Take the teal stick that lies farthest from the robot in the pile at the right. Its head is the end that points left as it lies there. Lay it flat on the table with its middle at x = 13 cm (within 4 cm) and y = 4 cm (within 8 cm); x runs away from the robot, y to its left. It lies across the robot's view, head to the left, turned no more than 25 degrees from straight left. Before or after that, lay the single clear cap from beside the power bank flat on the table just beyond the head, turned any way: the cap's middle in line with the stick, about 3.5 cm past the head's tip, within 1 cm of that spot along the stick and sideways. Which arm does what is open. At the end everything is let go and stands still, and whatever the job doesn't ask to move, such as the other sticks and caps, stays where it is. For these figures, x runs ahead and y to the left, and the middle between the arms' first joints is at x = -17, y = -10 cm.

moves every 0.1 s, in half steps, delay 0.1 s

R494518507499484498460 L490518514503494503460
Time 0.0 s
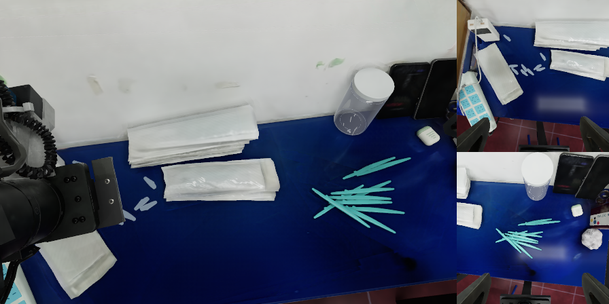C562 R587595310490590541598501521094 L453593282490589545597500523094

R490536512497468495460 L480534528507488504460
R484554519496452493460 L467550543512484508460
R477560525498444493467 L460546553520480510475
R481542524501456496477 L468518547522484510485
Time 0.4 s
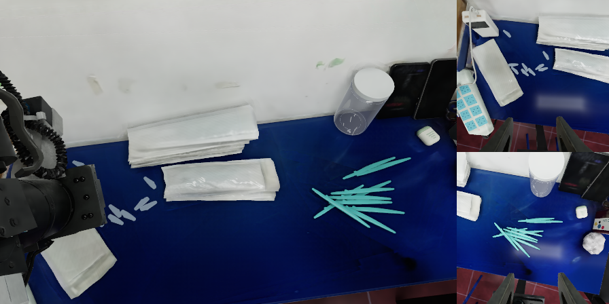C562 R586601310488592537594499534037 L451602285489590543596500526039

R480542526503454497493 L465512550523484513500
R478546527504450495500 L462514556525482513500
R481538522501460496500 L469516543520484510500
R480546521499456496500 L466522547520482510500
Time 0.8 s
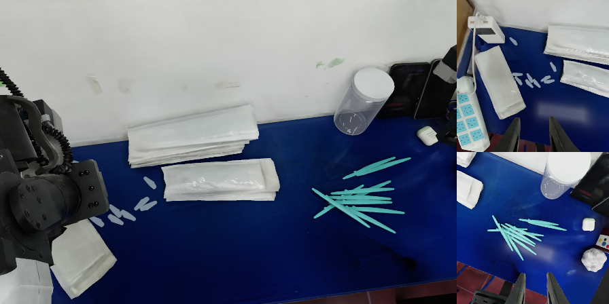C562 R584609313484593532585497552023 L447610291482587546594501533030

R477548523501452496500 L462526556523482513500
R479540517501460498500 L468522547518486509500
R474548518499456498500 L465528550518484509500
R472550519499450498500 L459530559520482510500
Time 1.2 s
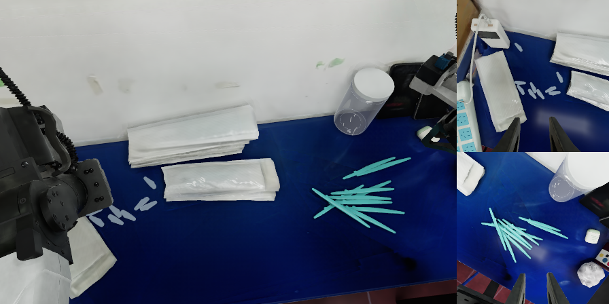C562 R583616316482594528575495566023 L443616296477584550592503539030

R473542513498456499500 L466528549516484509500
R473550513498454499500 L465536552516482509500
R471554515499450498500 L461536558520482510500
R473544509498458499500 L466526547518484509500
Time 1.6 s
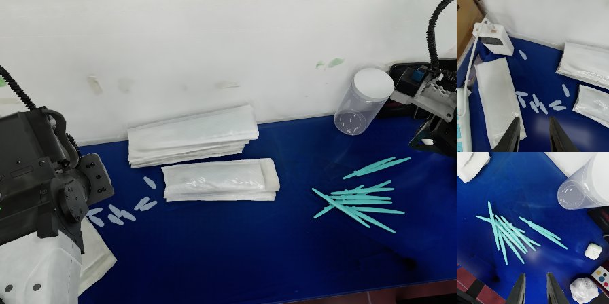C562 R582623318480595523561493579023 L439623302471581552589503545030

R472550511496454499500 L463532550518482509500
R472554511496450499500 L460532555522480512500
R475544508496458499500 L466524549518484509500
R472554505494454498500 L464534548518484509500
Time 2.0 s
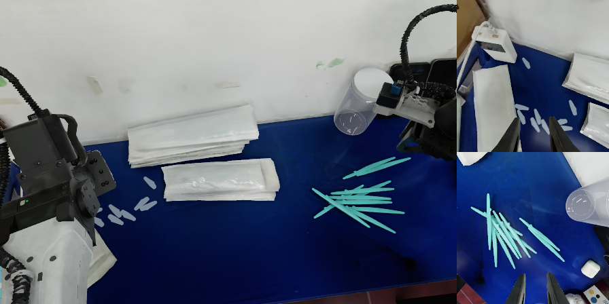C562 R580631321479596518544493590023 L434631308465577553586504551030

R474556505496450499500 L458534553520482510500
R477546502496458501500 L465524544518484509500
R477556502492454498500 L464536546518482509500
R475558501492450498500 L461536549520480512500
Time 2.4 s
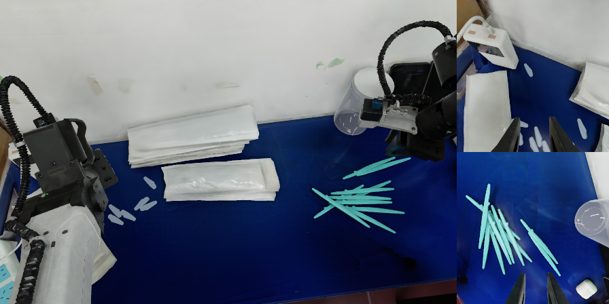C562 R578639323479597512524493597023 L430640313459574553582504557030

R475548499494458498500 L467526543518484509500
R478552498494456498500 L468534541518482509500
R482550497495458496500 L466530540520482510500
R483552493493460496500 L468528539520484510500
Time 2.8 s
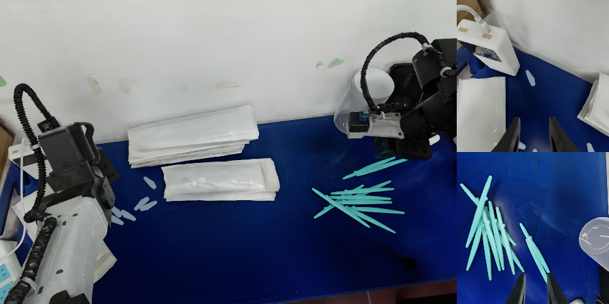C562 R576646326479597508504493600023 L425647319453570554578503563030

R486552490491460495500 L472530534516484509500
R489544489491462495500 L475520528516484509500
R491538487491464493500 L475514528518484509500
R493534488491466493500 L478512525516486509500
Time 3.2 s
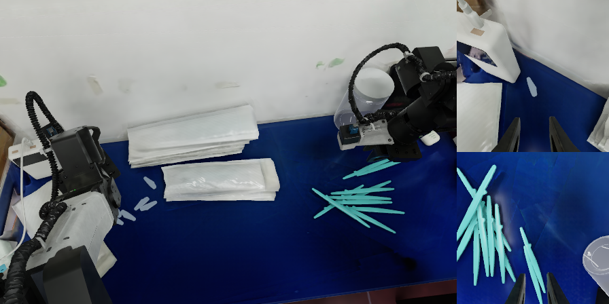C562 R575653326480598502488495599023 L422654322448567554574503567030

R495522488493474496500 L484506519512488508500
R495518488493476496500 L487504515511490505500
R495516488493476496500 L490506514511490505500
R495518488493474496500 L489510511511488505500
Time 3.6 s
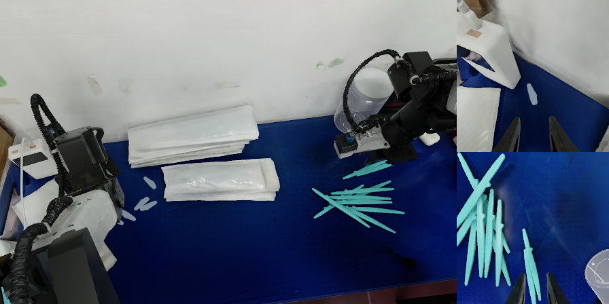C562 R574655326482598500479496598023 L421655324445564554572502570030

R495520488491472495500 L489516511511488505500
R494518490491472495500 L489516509511488505500
R494514492493478496500 L490510507509490505500
R494504492495484496500 L492504506507492504500
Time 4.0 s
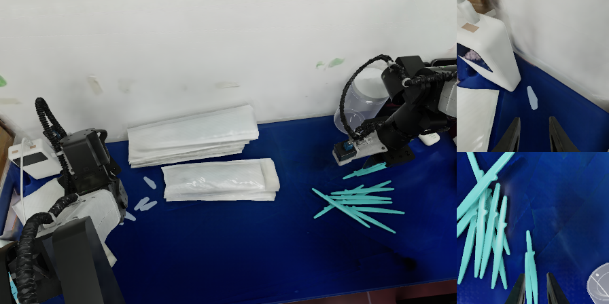C562 R574659326484599497468498595023 L420658325442561554569501572030

R496500493494490498500 L494498507507494504500
R496498493494492498500 L496500505505494504500
R496498493494494498500 L496502505503494503500
R496498493494494498500 L499504504503496503500
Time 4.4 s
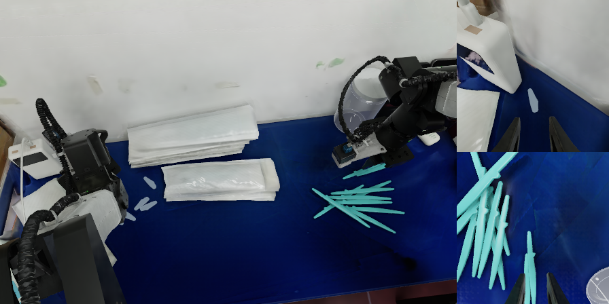C562 R574659326485599497466498594023 L419657325441560554568501573030

R496500491494494500500 L497502503
R497502487492496500500
R500502485492498500500
R499500489
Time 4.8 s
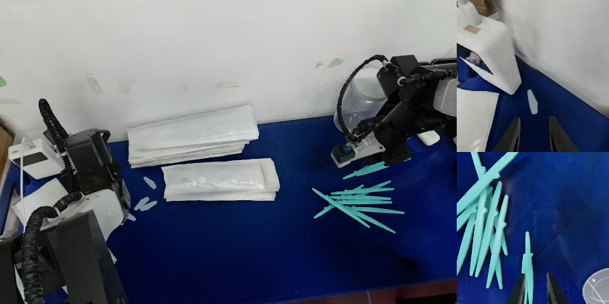C562 R574659326485599496464498593023 L419658326440559554567500574030

R500498494
hold
hold
hold
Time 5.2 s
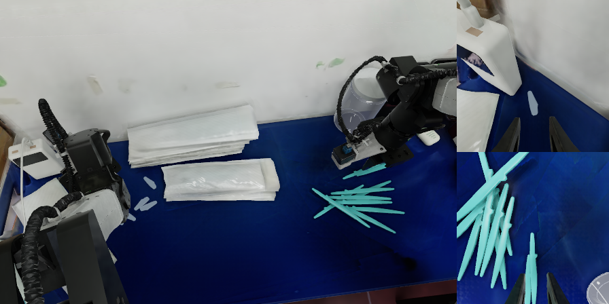C562 R574659325485599494463501593023 L419658326440558554567500574030

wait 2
R493516496 L492518506
R488530492 L486530515
R488532492 L484528514
R490540491 L484516520
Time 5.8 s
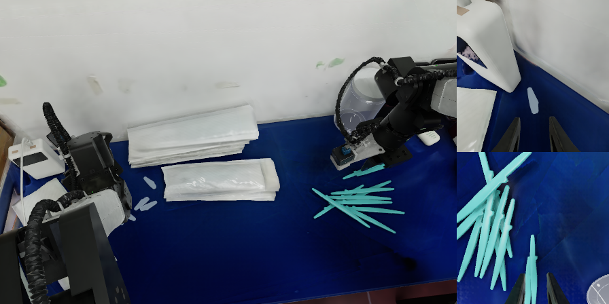C562 R573660324485599493462501593023 L419663325440561553567502574030

R493540496 L480496528510500503500
R495540496 L477490531512500503500
R494536498 L477490529510500503500
R494530500 L478486527510500503500
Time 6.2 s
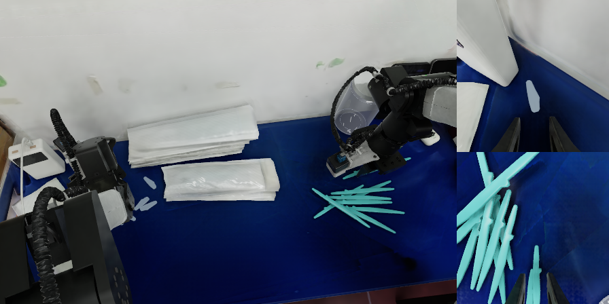C562 R572664323485599492461502592023 L418668326440561552567502574030

R496528501 L481490524508500502500
R496528501 L484494520508500502500
R496530499 L485500517
R497528497 L486504513
